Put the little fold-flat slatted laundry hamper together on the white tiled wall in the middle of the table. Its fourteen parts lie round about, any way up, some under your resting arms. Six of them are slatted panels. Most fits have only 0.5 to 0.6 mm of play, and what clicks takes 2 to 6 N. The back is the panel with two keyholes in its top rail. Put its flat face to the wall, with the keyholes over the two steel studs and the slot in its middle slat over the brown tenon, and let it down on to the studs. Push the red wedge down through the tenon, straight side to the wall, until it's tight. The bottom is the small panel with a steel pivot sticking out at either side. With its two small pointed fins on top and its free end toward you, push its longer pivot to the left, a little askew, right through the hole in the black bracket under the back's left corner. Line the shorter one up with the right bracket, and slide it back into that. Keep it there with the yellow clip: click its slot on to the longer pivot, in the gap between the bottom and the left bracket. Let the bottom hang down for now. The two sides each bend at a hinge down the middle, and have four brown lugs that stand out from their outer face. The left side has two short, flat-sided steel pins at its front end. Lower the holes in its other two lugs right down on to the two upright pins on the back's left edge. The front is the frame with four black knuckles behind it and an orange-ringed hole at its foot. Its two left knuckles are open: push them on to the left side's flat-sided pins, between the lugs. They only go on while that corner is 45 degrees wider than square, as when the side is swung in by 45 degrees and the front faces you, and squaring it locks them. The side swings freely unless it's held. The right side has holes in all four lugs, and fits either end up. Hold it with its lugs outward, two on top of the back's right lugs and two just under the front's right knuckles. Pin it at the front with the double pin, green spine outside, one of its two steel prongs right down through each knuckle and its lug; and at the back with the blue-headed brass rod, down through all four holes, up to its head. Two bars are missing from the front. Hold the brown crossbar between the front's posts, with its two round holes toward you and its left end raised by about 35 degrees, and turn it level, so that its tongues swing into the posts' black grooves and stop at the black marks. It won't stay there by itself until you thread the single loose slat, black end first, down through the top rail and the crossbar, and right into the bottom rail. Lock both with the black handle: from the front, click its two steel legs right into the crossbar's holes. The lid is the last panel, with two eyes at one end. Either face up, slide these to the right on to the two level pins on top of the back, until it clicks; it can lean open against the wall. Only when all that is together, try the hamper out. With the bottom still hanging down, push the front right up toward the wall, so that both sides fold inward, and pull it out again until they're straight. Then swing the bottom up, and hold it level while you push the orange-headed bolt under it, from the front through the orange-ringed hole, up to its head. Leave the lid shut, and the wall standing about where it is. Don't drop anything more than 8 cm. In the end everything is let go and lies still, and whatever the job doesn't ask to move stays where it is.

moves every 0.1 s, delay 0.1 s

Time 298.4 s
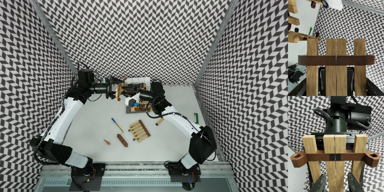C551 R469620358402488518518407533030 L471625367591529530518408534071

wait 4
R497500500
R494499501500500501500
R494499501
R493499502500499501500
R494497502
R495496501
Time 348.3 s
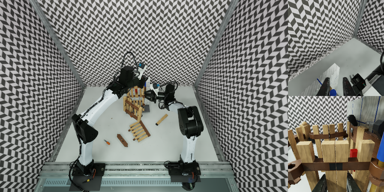C551 R497664387401499510510501599025 L504636399560538570576499435017

L495508501498499504500
L496503503
L497499503
L497497503
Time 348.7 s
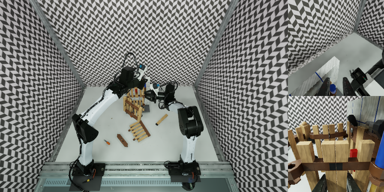C551 R497664387401499510510501599025 L504639399559542569576499435017

L497496503
L497497502
L498498502
L499498501
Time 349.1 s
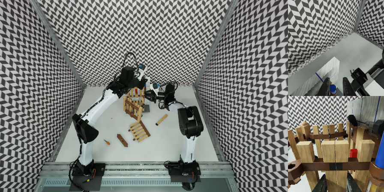C551 R497664387401499510510502599025 L504638399559541569576500435017

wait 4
R503502499500495501490
R506502499500490501490
R506500499501490501490
R504500499500493501490
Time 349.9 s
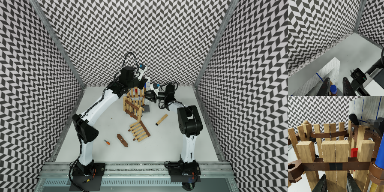C551 R498665387400498504504501600025 L504638399559541569576500435017

R503500499500497500490
R503500500
R503500500
R503500500
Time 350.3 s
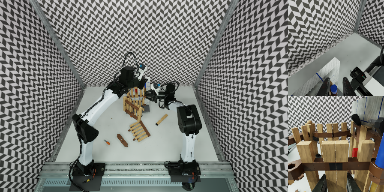C551 R498665387400498502502501600025 L504638399559541569576500435017

hold
hold
hold
hold
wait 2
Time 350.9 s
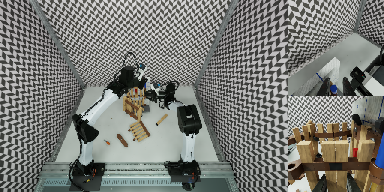C551 R498665387400498502501501600025 L504638399559541569576500435017

R500499500500500500514
R500498499500500501507
R500498499500500501506
R500497500
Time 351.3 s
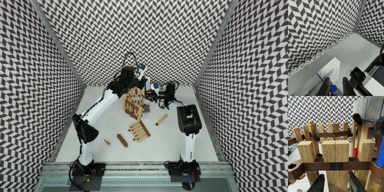C551 R498665387400498501500502600032 L504638399559541569576500435017

R505498501
R511498501
R516498500
R518498500
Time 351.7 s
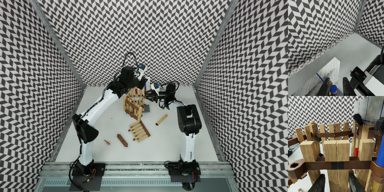C551 R500664387400498500500502600032 L504638399559541569576500435017

R517500499
R513501497
R509502497
R508502498
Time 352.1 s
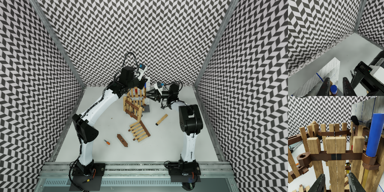C551 R504664387400497500500501600032 L504638399559541569576500435017

R509503499
R510504500
R511504500
R508504499
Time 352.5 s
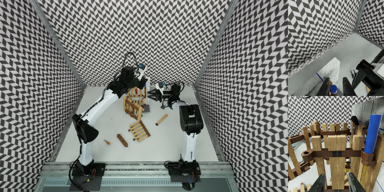C551 R507664387400497499499501600032 L504638399559541569576500435017

R504503499
R502503499
R501503499
R501504500
